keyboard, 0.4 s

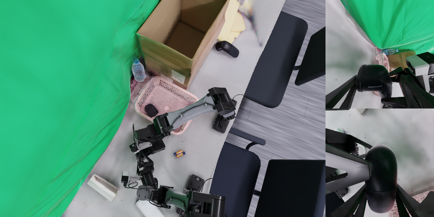R -54 1086 116, -20 93 -30, -43 19 88, 56. L -106 1080 68, -35 20 91, 17 -95 28, 91. Camera 1200, 0 96 27, 100 0 0

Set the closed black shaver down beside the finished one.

R> a3 r14 w41 k1 e2 x6 L> d7 r5 s20
